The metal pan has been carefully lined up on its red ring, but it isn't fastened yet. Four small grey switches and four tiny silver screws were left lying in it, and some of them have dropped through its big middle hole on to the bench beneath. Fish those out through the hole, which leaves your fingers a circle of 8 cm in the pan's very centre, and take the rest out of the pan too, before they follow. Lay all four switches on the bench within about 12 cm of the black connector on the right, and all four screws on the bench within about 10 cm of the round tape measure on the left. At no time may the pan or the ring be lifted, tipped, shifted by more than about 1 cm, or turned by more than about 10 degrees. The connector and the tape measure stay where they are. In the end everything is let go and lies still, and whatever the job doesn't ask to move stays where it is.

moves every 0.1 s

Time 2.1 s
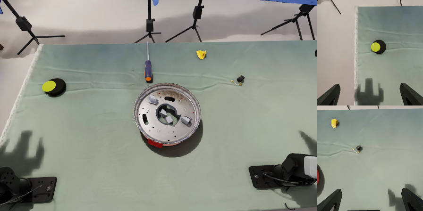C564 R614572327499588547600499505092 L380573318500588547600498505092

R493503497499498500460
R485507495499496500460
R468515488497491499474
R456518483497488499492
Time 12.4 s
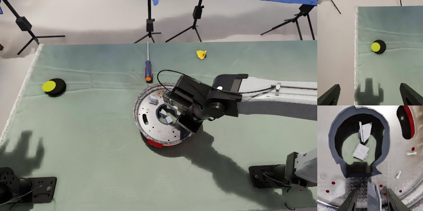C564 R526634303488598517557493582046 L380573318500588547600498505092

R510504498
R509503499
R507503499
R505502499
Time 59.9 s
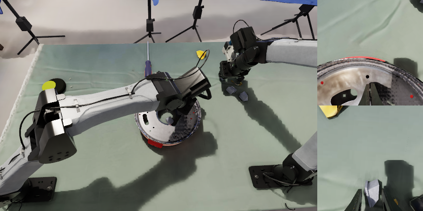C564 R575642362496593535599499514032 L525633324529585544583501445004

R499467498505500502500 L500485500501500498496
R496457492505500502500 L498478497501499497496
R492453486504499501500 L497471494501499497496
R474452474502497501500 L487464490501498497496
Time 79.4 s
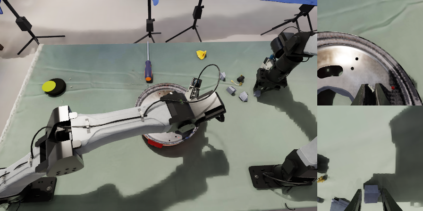C564 R611644342499600495596499474032 L528633316519580556595500468017

L499513498
L499513497
L499514497
L498514497
L498513497
L498514497498500503500
L498514497498500503500
L498513497
L499513498
L499513498
L499513497
R500492502503500499500 L499513497498500502482
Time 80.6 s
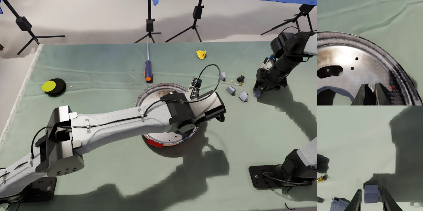C564 R611644342499600495596499474032 L528633316519580557595500468012

R500484504506500499500 L499513497498500502482
R500465507509500499500 L500514496498500502494
R500444510512499499500 L500514496498500502494
R500428506512499500500 L500506497498500500494
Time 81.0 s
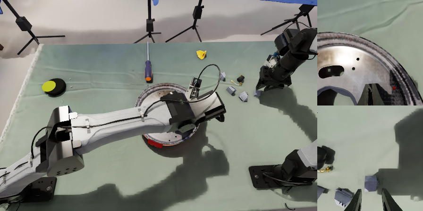C564 R611637341499600498596500474032 L527633316519580557595501468007

R500420504511500500500 L500498497499500499494
R499439490509500500500 L501484497500500496494
R499461479508500499500 L502469497501500494494
R499482473505500499500 L500464494501500494494
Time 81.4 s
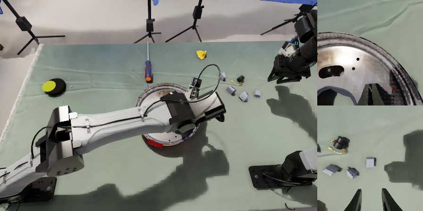C564 R610620337500600505597502474032 L527633316518580557595501468007

R499495471 L499458491501500493494
R499499479 L488454489501498493494
R499498486 L478454487501496493494
R499494494503500500500 L459460491501491494494
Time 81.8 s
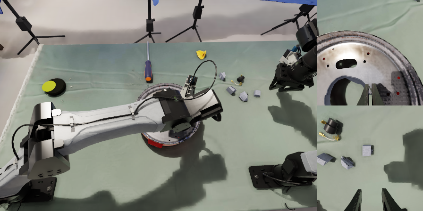C564 R610622330500600503597501474032 L521627314517581557595501470007

R500492498504500500500 L444466496502486494494
R500492500504500500500 L430474503502482495494
R500493500504500500500 L422478510503480495494
R500493501503500500500 L417482517503478495494
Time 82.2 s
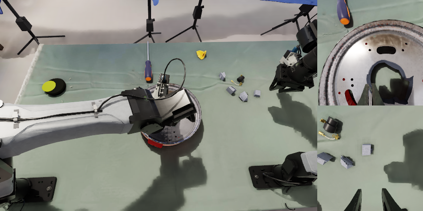C564 R610622329500600503597501474032 L498625313507581558599503484007

R500492501503500500500 L416484517503477495494
R500492501503500499500 L418485515503478495494
R500492501503500499500 L419486513503478495494
R500492501503500500500 L418488513504479495494
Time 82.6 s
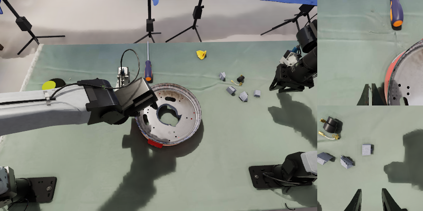C564 R610622329500600503597501474032 L470625318493581558600503507007

R500492501503500500500 L418489513504479496494
R500492501503500500500 L418491512503479497494
R500492501503500500500 L419492512503480497494
R500492501503500500500 L420497514503481497494
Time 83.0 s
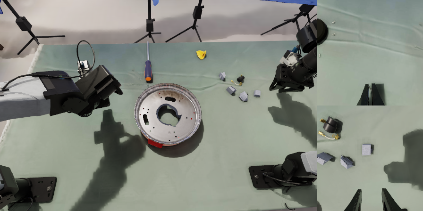C564 R610622329500600503597501474032 L442625323480581555595503530006

R500492501503500499500 L420502515503482498494
R500492501503500499500 L427514519501486499494
R500492501503500500500 L433524521500489500494
R500492501503500500500 L452532521499495500494
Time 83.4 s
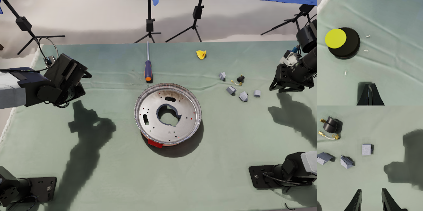C564 R610622329500600503597501474032 L417630332471579554587499549006

R500492501503500500500 L467537520
R500492501503500500500 L482536513495503501494
R500492501503500500500 L488531507494504501494
R500492501503500499500 L495519504497503500494
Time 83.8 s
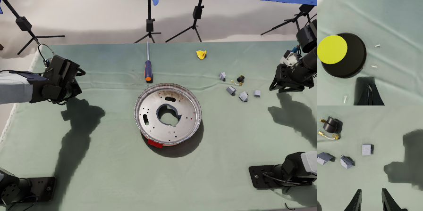C564 R610622329500600503597501474032 L410640338469579552587501550006

R500492501503500499500 L497513503498502500494
R500492501503500500500 L498509500
R500492501503500500500 L498506499
R500492501503500500500 L499503499
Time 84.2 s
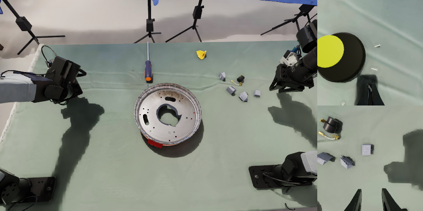C564 R610622329500600503597501474032 L410642339469580552587502549006

R500492501503500500500 L499502499
R500492501503500500500 L499502499
R500492501503500499500 L499502498
R500492501503500499500 L499501498
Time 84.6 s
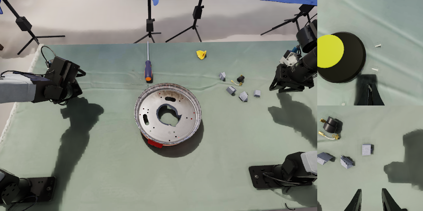C564 R610622329500600503597501474032 L410643339470580551587502549006

R500492501503500500500
R500492501503500500500
R500492501503500500500
R500492501503500500500
R500492501503500499500
R500492501503500499500
R500492501503500500500
R500492501503500500500
R500492501503500500500
R500492501503500500500
R500492501503500500500
R500492501503500499500
R500492501503500499500
R500492501503500500500
R500492501503500500500
R500492501503500500500
R500492501503500500500
R500492501503500500500
R500492501503500499500 L501499501500500500514
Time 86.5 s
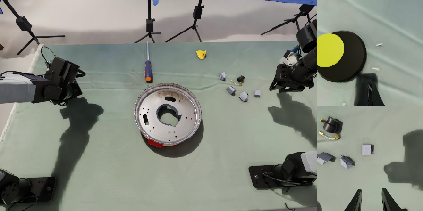C564 R610622329500600503597501474032 L409643338470581551587502548007

R500492501503500499500 L501499500500500500513
R500492501503500500500 L500499500500500500510
R500492501503500500500 L500499500
R500492501503500500500 L501499500
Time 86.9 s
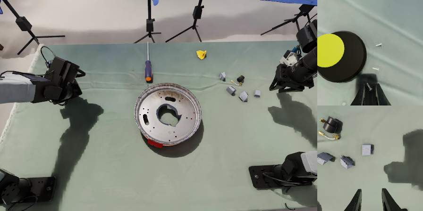C564 R610622329500600503597501474032 L409643338470581551587502548018

R500492501503500500500
R500492501503500500500
R500492501503500499500
R500492501503500499500 L501492502503500499500
R500492501503500500500 L502484504505500498500
R500492501503500500500 L502466505507500497500
R500492501503500500500 L503452506509500496500
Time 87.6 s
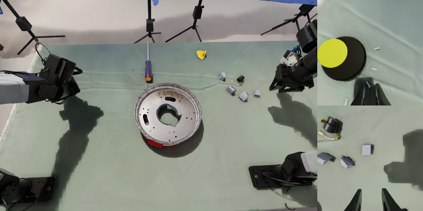C564 R610622329500600503597501474032 L409637338472579555587498548018

R500492501503500500500 L502440502507500497500
R500492501503500500500 L503431501506500498500
R500492501503500499500 L502447490506500498500
R500492501503500499500 L501467480506500498500
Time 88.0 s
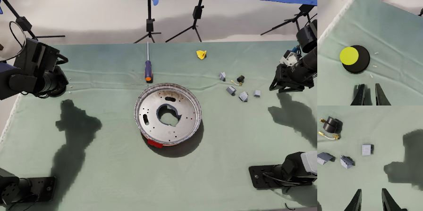C564 R610622329500600503597501474032 L408621336473577557587495548018

R500492501503500500500 L499489475503500499500
R500492501503500500500 L499505474
R500492501503500500500 L500511480
R500492501503500500500 L500509486
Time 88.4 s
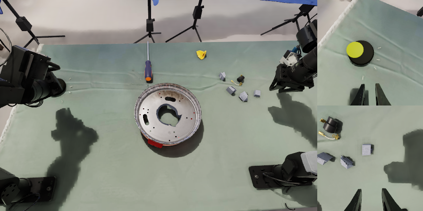C564 R610622329500600503597501474032 L407618328475576560588492548018

R500492501503500500500 L500505492
R500492501503500499500 L501503495
R501492501503500499500 L501502497
R500492501503500500500 L501502497
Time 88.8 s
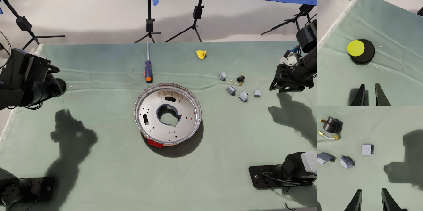C564 R610622329500600503597501474032 L407618327475576560587492548018

R500492501503500500500 L501502497
R500492501503500500500 L501503498
R500492501503500500500 L501503498
R500492501503500499500 L501503498
R500492501503500499500 L501503498
R500492501503500500500 L501503498
R500492501503500500500 L501503498
R500492501503500500500 L501503498
R500492501503500500500 L500503498
R500492501503500500500 L500503499
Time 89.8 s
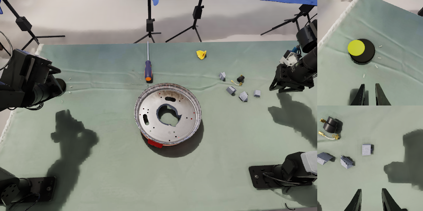C564 R610622329500600503597501474032 L407618326474576560587492548018

R500492501503500499500 L500502499
R500492501503500499500 L500502499
R500492501503500500500 L500502499
R500492501503500500500 L501502500
R500492501503500500500 L501502500
R500492501503500500500 L501502500
R500492501503500500500 L501502500
R500492501503500499500 L501502500
R500492501503500499500 L500502500
R500492501503500500500 L500502500
R500492501503500500500
R500492501503500500500 L500502500
R500492501503500500500 L500502500
R500492501503500499500 L500502500
R500492501503500499500
R500492501503500500500
R500492501503500500500
R500492501503500500500
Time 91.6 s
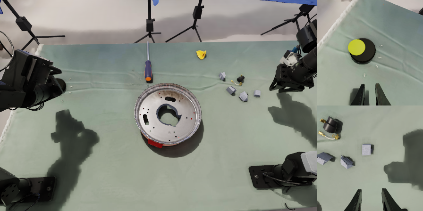C564 R610622329500600503597501474032 L407619326473576559587493548018

R500492501503500500500
R500492501503500500500
R500492501503500499500
R500492501503500499500
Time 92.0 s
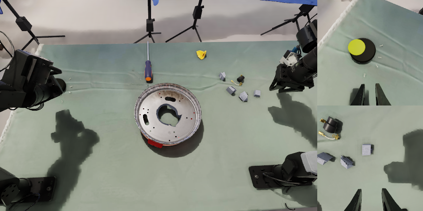C564 R610622329500600503597501474032 L407619326473576559587493548018

R500492501503500500500
R500492501503500500500
R500492501503500500500
R500492501503500500500
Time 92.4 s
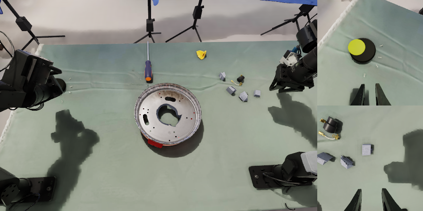C564 R610622329500600503597501474032 L407619326473576559587493548018

R500492501503500499500
R500492501503500499500
R500492501503500500500
R500492501503500500500
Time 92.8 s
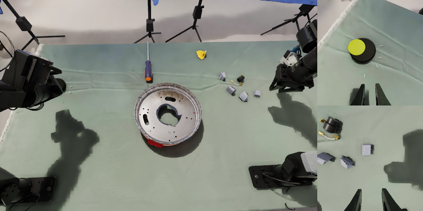C564 R610622329500600503597501474032 L407619326473576559587493548018

R500492501503500500500
R500492501503500500500
R500492501503500500500
R500492501503500499500
R500492501503500499500
R500492501503500499500
R500492501503500500500
R500492501503500500500
R500492501503500500500
R500493501503500500500
R500493501503500500500
R500493501
R500493501
R500494501
R500494501
done
